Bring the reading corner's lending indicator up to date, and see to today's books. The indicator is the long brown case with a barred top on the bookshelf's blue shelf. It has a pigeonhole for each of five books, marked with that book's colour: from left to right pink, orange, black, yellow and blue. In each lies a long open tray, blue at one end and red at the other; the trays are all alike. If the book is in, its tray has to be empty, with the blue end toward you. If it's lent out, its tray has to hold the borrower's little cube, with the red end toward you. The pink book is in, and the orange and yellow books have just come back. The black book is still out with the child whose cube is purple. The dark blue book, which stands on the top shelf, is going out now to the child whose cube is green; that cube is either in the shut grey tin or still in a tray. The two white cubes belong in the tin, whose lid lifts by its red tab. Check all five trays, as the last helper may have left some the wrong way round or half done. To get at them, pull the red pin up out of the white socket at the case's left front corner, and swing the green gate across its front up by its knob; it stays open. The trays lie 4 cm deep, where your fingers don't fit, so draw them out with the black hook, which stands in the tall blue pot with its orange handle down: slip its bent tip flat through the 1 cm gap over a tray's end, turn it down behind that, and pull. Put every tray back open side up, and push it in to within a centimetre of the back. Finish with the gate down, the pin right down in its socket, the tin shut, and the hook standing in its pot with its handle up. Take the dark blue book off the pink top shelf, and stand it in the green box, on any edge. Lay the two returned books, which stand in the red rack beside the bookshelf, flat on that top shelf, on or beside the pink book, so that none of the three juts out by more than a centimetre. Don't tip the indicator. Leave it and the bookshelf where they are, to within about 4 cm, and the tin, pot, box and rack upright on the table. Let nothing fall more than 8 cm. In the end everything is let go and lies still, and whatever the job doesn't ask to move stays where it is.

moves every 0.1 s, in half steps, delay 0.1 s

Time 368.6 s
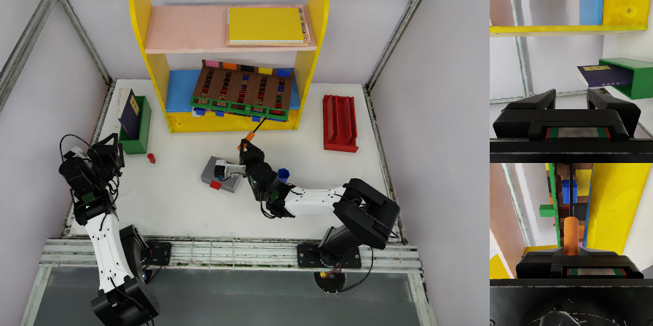C561 R501687372465510593496599488018 L401680369507514599500599486039

R513504427500514498490
R517518431498516492490
R515524429496516490490
R515526441495514488490
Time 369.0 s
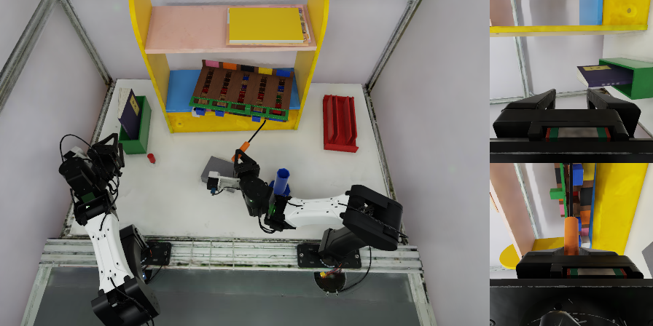C561 R497684360465506593492599491018 L401680369507514599500599486039

R494524460498514490490
R475524479500516490490
R471522489500514490490
R455518486502510492490
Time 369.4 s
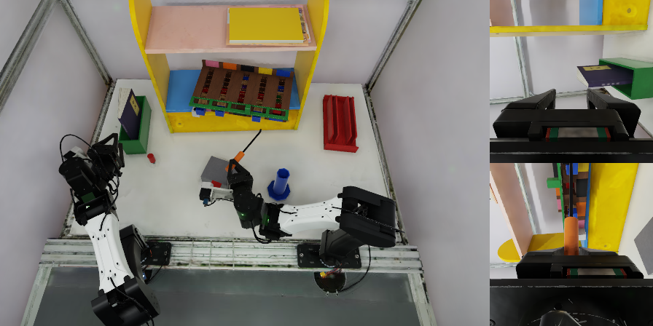C561 R493685353467507594494599490018 L401680369507514599500599486039

R451512488502510494490
R458510492502510496490
R451512488502508494490
R449514488504510494490
